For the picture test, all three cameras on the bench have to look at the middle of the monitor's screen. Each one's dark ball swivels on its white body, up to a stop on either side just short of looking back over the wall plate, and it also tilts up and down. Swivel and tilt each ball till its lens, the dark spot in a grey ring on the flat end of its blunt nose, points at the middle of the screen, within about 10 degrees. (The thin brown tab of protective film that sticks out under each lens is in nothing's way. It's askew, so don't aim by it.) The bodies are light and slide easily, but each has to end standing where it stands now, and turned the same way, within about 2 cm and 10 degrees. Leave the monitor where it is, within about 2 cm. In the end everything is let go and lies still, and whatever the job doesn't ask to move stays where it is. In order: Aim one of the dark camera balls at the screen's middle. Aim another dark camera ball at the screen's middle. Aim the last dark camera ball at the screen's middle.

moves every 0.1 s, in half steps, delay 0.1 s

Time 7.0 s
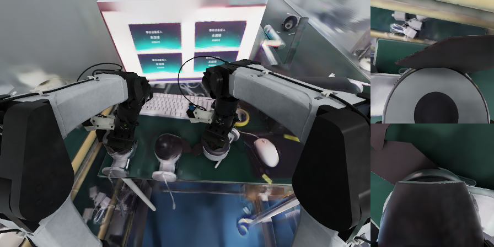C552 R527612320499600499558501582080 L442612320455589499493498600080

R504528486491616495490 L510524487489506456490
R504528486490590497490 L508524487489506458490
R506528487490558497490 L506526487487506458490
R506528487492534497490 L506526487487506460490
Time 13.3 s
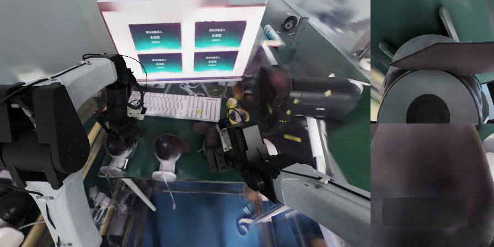C552 R529620314481577561596501529092 L441612322478594473583503444091

R509406477513502506500 L515440506524502501500
R518388452511502505500 L524406505536504503500
R534362452509506505500 L539380495542512499500
R545346465509510507500 L548378486543516497500
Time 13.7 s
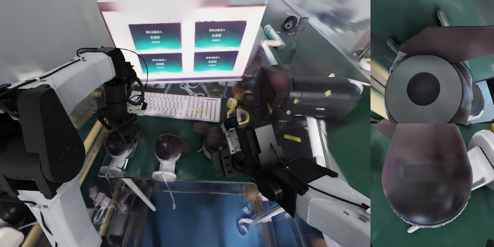C552 R532610305481578560596501529092 L444605322477596483581509442091

R561344484503516506500 L566400474531530492500
R573350493499520506500 L579420468522542489500
R580358502498520504500 L597454468508560483500
R586366505494520503500 L609478468501572480500
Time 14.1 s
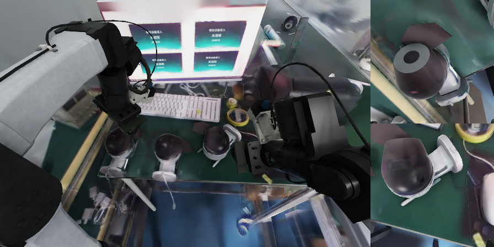C552 R544588299488582557598502518092 L454589320479598505571518432091

R593380512490522501500 L614512474493576479500
R601390517490522499500 L613534482489578476500
R598408519492520497500 L599544486487568478500
R596424518493520495500 L588552487484558480500
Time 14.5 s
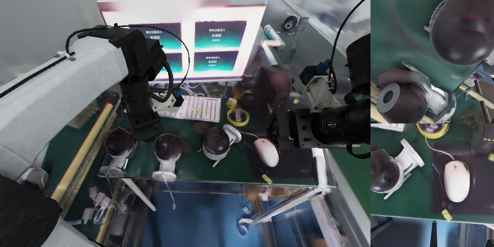C552 R561570299497588548600503501092 L472591317491599509542512410091

R573448515497512496500 L566546488486542486500
R553464513501508496500 L548538488487530488500
R528476506 L529520492491518491500
R512480504 L519510494495512493500
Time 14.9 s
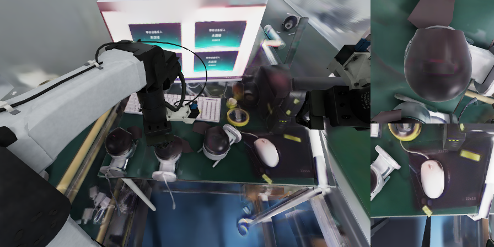C552 R573564301503590543600500493092 L480597316497600505524505403091

R505484505 L515508496495508495500
R504486502 L513506496497506496500
R504486502 L513506496497504496500
R504486502 L513506496497504496500
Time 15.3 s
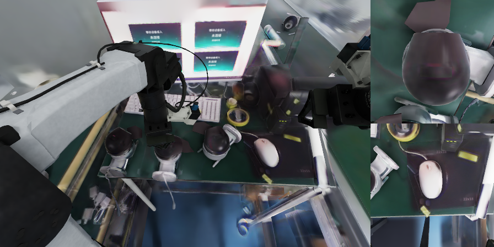C552 R573563301503590544600500493092 L481598316498600504521505402091

R504490502 L511504495497504496500
R502496502 L506504497
L502502498
hold
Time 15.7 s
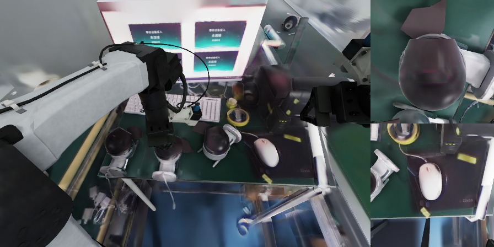C552 R574562301503589545600500493092 L482598316500600503520503402091

hold
hold
L501522504
L505542507
L503560504
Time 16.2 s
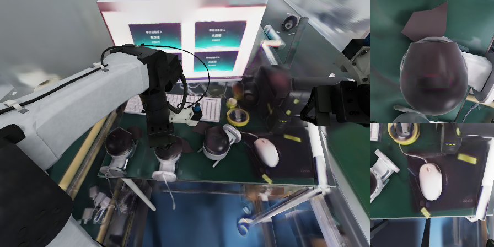C552 R574562301503589545600500493092 L483600316501600504519503402091

L502566500
L498552498
L499534496
L498514498
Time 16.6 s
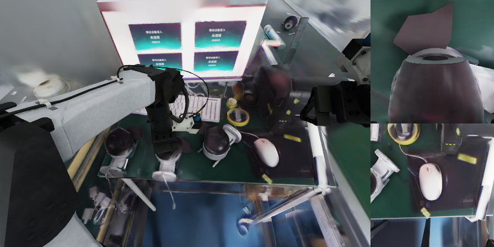C552 R574562301503589545600500493092 L483611317501600503519503402091

L500504500
hold
hold
hold
L500500500500498500476
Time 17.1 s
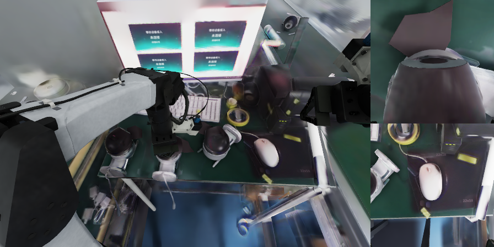C552 R574562301503589545600500493092 L483612317501600503519502402091

L500500500500498500476
L500500500500498500489
L500500500500500500489
L500500500500500500489
L497516492494500503490
L494532483487500504490
L494532485489500505490
L494530485489500505490
L494530485489488505490
L494530485489478505490
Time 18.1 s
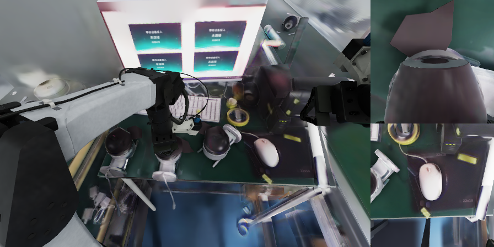C552 R574562301503589545600500493092 L483612317501600503519503402079

L494530485489440505490
L494530485490408503490
L494530485490382503490
L494530483490370503490
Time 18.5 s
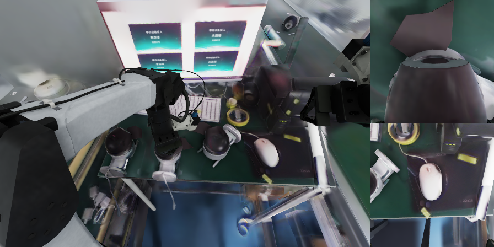C552 R574562301503589545600500493092 L483612317501600503545502411079

L494530483490364503490
L494530483490362503490
L494530483490388503490
L496530483490414503490
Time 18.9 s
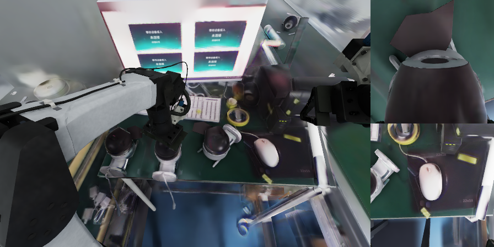C552 R574562301503589545600500493092 L483612317500600504589502454079

L496530483490446501490
L496530483490468501490
L494530483496482499490
L494530481500490500490
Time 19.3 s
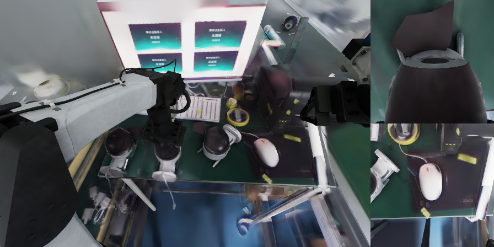C552 R574562301503589545600500493092 L483612317500600504598501479079

L494530481508494499490
L495528479514494498490
L495528479521496497490
L495528479523496495490
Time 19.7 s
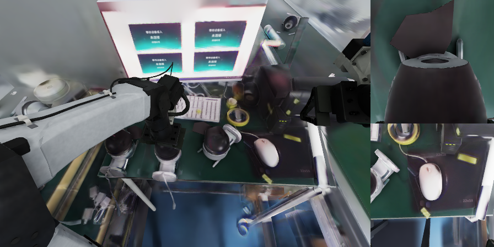C552 R574562301503589545600500493092 L483612316502598517598501481079

L495526479525496495490
L496524481527496493490
L496524481527496493490
L496524483527496493490
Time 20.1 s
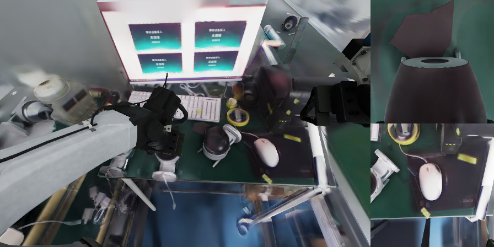C552 R574562301503589545600500493092 L483612316506592539598501481079

L494522483525496495490
L492522481523496495490
L492522481515496496490
L492522483510496497490
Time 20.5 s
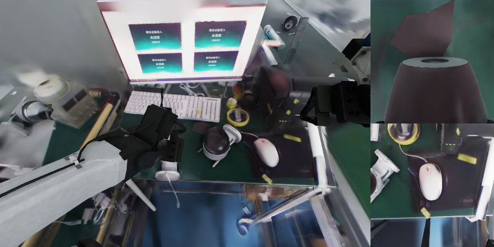C552 R574562301503589545600500493092 L484612316510582557598501481079

L492522483
L492522483
L492520485494496501490
L492520485494496501490
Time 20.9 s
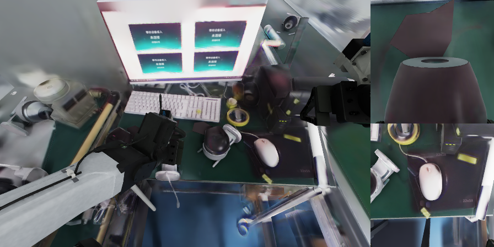C552 R574562301503589545600500493092 L484613315511578562598502481079

L492520485494496501490
L492520485492496501490
L492520485492498501490
L494518487494500501490
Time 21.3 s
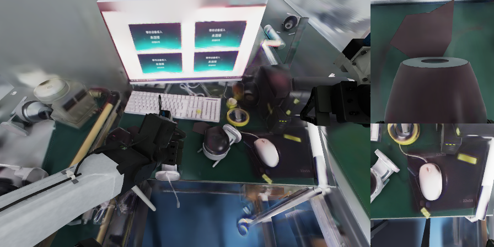C552 R574562301503589545600500493092 L483612315511577563598501482079

L496518487494500501490
L496518487492500501490
L496518487492500501490
L496518487492500501490
L496518487492500501490
L496518487492500501490
L496518487492500501490
L496518487492500501490
L496518487492500501490
L497510494496500501490
L500502498500500500490
L500502498500500500514
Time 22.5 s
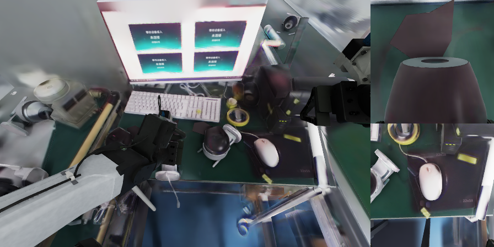C552 R574562301503589545600500493092 L483612315511577563598501483079

L499504496498500500513
L500500500500500500509
L504478515508500499500
L504474517510500499500
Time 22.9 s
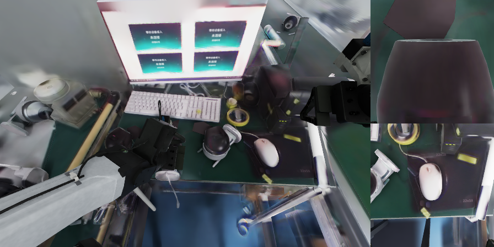C552 R574562301503589545600500493092 L483616313511580559598500482091

L504474517510500501500
L501462506510500501500
L499448496510500501500
L494414471508500499500
L491382457510498497500
